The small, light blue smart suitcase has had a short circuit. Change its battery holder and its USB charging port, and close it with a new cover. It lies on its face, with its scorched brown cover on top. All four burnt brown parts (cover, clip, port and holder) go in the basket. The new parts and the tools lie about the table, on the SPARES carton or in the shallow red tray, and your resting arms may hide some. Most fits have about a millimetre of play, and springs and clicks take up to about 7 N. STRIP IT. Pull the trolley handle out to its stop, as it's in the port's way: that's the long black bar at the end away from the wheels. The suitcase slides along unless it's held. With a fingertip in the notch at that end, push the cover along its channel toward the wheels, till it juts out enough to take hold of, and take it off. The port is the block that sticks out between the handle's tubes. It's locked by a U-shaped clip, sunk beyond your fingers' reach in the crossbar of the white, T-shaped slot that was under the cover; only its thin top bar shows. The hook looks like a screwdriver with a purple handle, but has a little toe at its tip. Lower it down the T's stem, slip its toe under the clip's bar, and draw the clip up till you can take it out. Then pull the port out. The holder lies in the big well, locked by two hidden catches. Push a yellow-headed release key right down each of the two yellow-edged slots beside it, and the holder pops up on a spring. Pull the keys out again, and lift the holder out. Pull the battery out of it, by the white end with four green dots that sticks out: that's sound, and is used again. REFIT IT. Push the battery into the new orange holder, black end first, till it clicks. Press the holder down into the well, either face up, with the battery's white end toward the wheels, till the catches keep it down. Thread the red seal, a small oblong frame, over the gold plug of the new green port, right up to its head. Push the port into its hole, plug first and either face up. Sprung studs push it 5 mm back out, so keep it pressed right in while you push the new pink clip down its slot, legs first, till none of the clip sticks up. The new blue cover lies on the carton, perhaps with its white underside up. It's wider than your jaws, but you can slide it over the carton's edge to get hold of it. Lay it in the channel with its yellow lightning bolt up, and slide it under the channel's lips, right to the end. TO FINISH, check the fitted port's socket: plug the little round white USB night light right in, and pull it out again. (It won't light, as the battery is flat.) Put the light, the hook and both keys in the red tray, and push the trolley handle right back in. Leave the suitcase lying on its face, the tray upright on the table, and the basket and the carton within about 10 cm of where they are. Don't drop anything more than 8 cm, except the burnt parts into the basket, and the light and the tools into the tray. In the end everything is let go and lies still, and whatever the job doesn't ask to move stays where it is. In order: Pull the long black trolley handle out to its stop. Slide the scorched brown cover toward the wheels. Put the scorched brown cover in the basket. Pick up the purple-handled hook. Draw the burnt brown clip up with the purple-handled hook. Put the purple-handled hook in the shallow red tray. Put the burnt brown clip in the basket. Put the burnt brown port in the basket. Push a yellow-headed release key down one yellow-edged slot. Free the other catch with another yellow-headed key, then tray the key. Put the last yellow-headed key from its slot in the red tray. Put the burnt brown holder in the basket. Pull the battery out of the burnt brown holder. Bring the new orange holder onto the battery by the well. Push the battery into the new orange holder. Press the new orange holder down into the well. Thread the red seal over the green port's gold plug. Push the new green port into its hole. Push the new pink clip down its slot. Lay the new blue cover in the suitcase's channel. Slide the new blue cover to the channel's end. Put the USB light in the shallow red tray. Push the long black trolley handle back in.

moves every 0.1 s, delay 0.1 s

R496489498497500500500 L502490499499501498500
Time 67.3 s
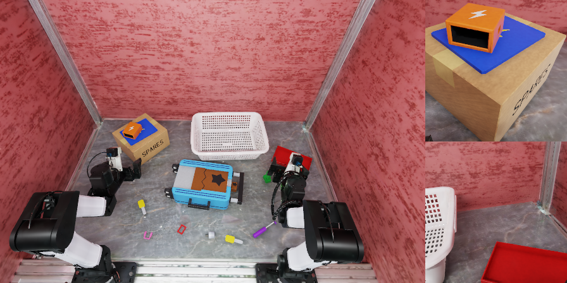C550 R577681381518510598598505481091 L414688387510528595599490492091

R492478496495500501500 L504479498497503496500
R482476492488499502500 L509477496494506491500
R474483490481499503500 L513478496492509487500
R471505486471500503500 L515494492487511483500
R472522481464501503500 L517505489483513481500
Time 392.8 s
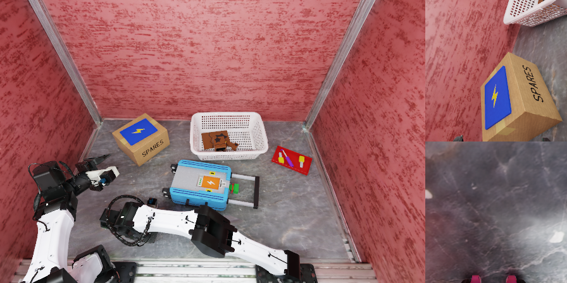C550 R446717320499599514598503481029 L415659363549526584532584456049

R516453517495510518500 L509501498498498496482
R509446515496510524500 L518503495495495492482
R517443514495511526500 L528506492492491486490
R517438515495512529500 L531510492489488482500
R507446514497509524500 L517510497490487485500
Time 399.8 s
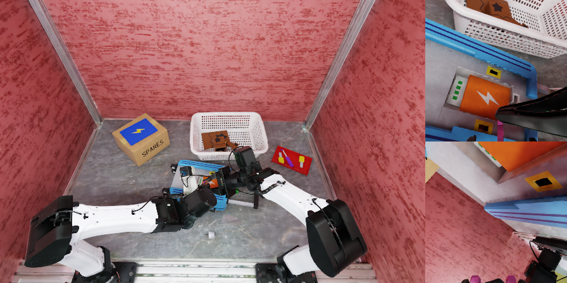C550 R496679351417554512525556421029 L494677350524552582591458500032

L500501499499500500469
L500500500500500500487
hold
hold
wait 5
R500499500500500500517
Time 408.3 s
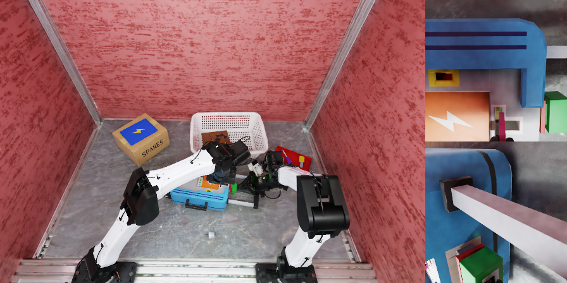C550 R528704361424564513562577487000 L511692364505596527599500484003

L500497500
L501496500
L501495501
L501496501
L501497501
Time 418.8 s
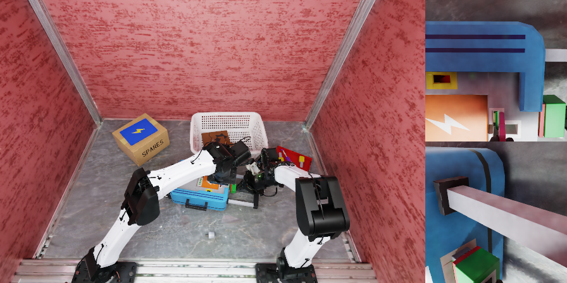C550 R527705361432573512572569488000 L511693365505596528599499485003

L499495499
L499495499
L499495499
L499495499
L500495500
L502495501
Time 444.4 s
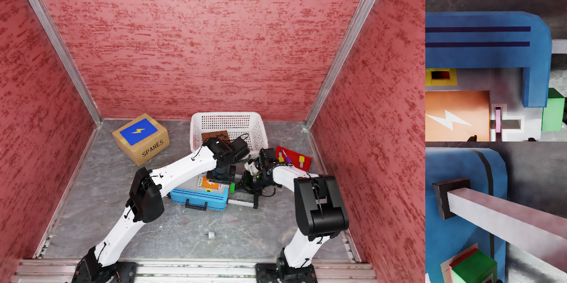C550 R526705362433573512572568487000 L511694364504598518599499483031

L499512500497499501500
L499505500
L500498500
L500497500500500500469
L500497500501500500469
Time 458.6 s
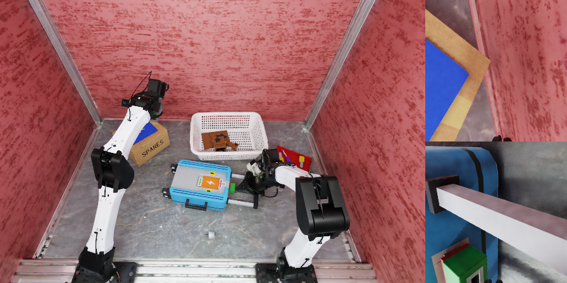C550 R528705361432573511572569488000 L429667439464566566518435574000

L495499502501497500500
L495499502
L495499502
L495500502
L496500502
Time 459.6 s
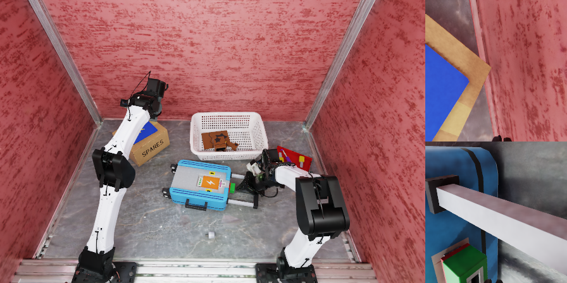C550 R528705361432573511572569488000 L428667440463565566516435574000

hold
L502514502
L504529504
L507539505
L509528507506501499500
L510506511511501498500
L510497511512501497500
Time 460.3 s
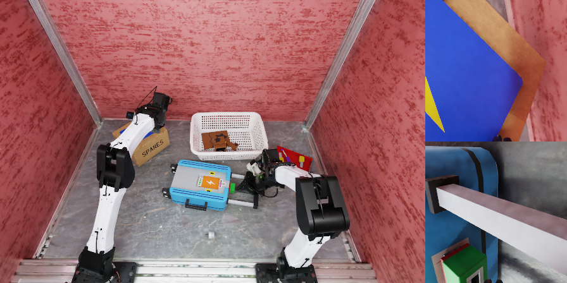C550 R528705361432573511572569488000 L428689440460569561517441579000

L508498508509501498500
L508500504506501498500
L507504501504501498500
L507507497500502498500
L507511494497503499500
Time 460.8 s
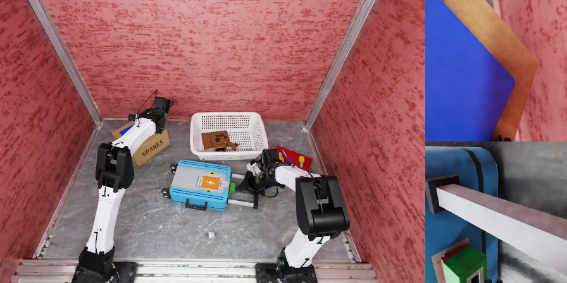C550 R528705361432573511572569488000 L428689443460563566515433573000

L508515491494504499500
L508518490493504499500
L508522488491504499500
L508525486490504499500
L505525483490504499500
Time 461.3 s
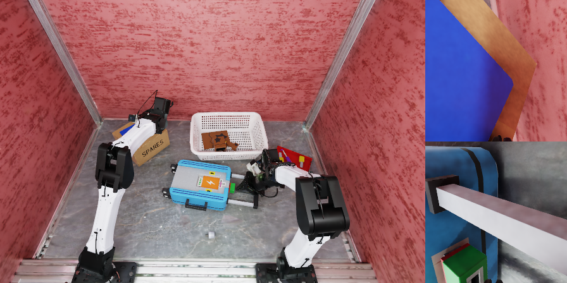C550 R528705361432573511572569488000 L428689443460562567515433572000

L502525481490504499500
L500524479490504499500
L498524476489505499500
L496524475488505499500
L494524475488504500500
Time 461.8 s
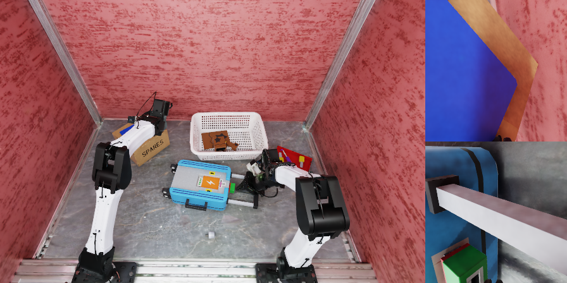C550 R528705361432573511572569488000 L428689441461561569515431571000

L492524476488504500500
L491523476488504500500
L489524475487504500500
L488524475488503500500
L488524475488503500500
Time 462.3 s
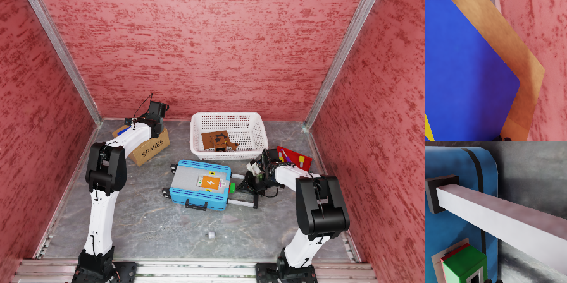C550 R528705361432573511572569488000 L425689438462562569515431570000

L487524474488503501500
L488524474488503501500
L487524474488503501500
L488524475488503500500
L489524475487503500500
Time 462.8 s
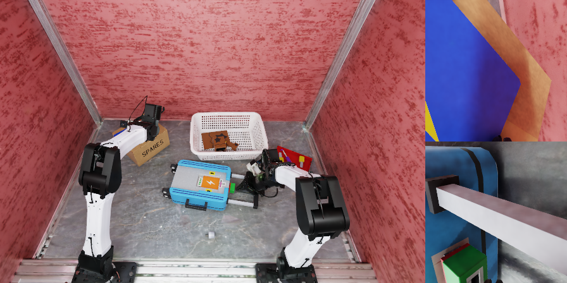C550 R528705361432573511572569488000 L421689435462561569515430570000

L490524476487503500500
L491524476487503501500
L490524476488503501500
L490524476488503501500
L492524477488503501500
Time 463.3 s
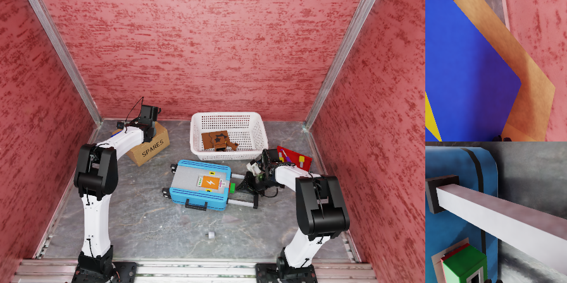C550 R528705361432573511572569488000 L419689433462561569515430570000

L494524480487503501500
L496524481487503500500
L496524481487503500500
L496524481487503500500
L496524481487502501500
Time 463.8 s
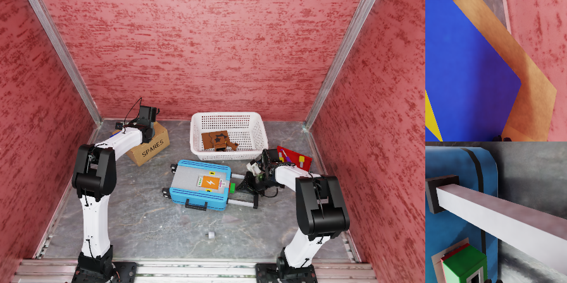C550 R528705361432573511572569488000 L418689432462561569515430570000

L496524481487502501500
L496524481487502501500
L496514486491502501500
L496503490495501501500
L497496491495501501500
L498488492495501501500
L494473488495501501500
L490459484497501500500
L483446478
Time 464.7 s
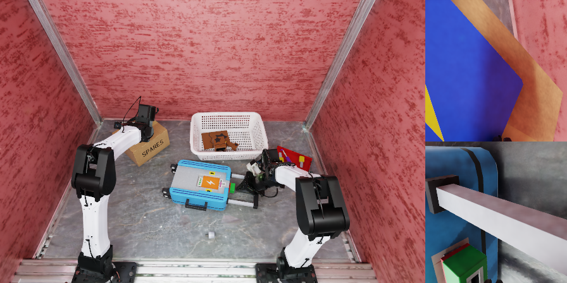C550 R528705361432573511572569488000 L416688429461566564516436575000

L478433475
L478430475505502499500
L481437475504503499500
L487454478502504500500
L492467482501504500500
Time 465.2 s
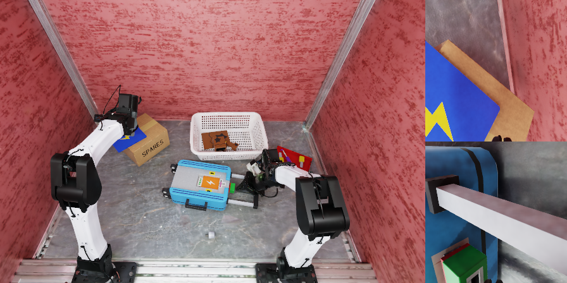C550 R528705361432573511572569488000 L405667421460565565514435574000

L498478489501504500500
L503483493502504499500
L505484497503504499500
L506483498504503499500
L505481499505503499500
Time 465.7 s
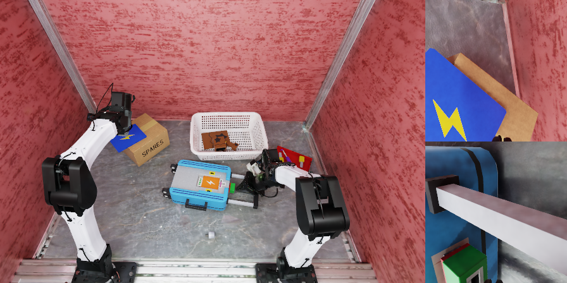C550 R528705361432573511572569488000 L403667418461567563515438577000

L505480500505503499500
L504482500505502499500
L503487501504501500500
L503494503
L503499503
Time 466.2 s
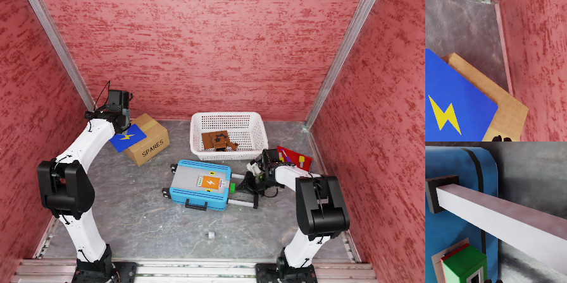C550 R528705361432573511572569488000 L404662417462565566516435574000

L502500503
L501500503
L500501502
hold
hold
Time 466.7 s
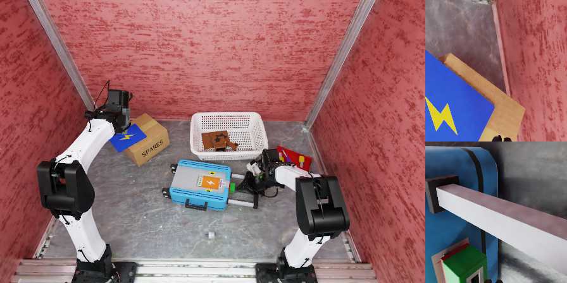C550 R528705361432573511572569488000 L404661417462564566516434573000

hold
L499502500
L499502500
L500502500
hold
L499502500
L499502500
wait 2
L499502500
L495500494503503498537
L492499488507506495537
L490496480512511492525
L486481478519514490500
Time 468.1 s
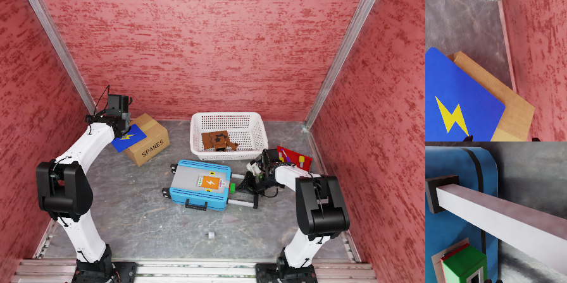C550 R528705361432573511572569488000 L402668413465566566517435574037

L488476484525517489500
L494480490527519488500
L500492495527521488500
L504499498527522488500
L506502499528522489500
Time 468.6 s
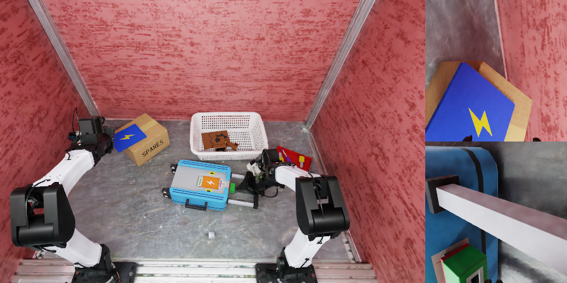C550 R528705361432573511572569488000 L393673403484555582514419557037

L506498500530522490500
L507495501531522490500
L506496502531522491500
L507500502528521491500
L508500499526520492500
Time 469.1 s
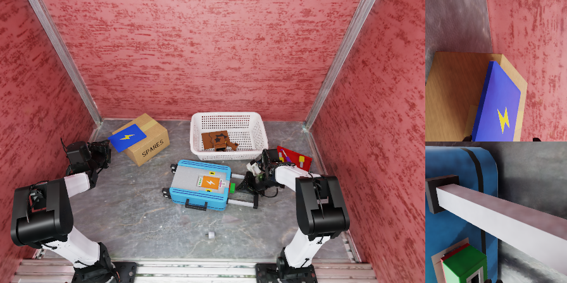C550 R528705361432573511572569488000 L390686400506535594509406534037

L509493500526519493500
L509489500525517495500
L510491502524517495500
L510493503522516495500
L512490508518513497500
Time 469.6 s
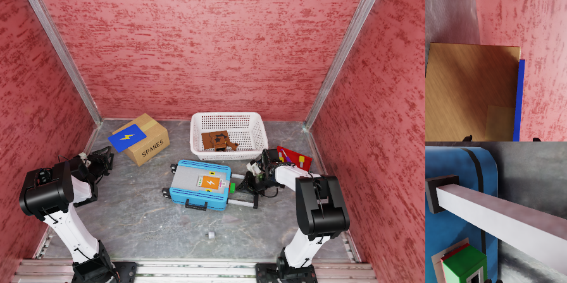C550 R528705361432573511572569488000 L390694401522515596501401515037

L512482513515510499500
L511474516514508501500
L510479514511507501500
L511489510507506500500
L511495506504506499500
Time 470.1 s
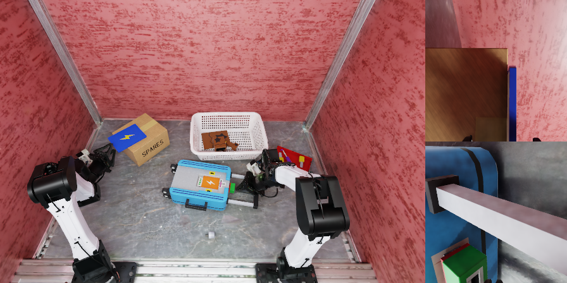C550 R528705361432573511572569488000 L391691406526503596501400503037

L510495506503505499500
L509493507503504500500
L509493508503504500500
L509495508502504500500
L507497505501503500500
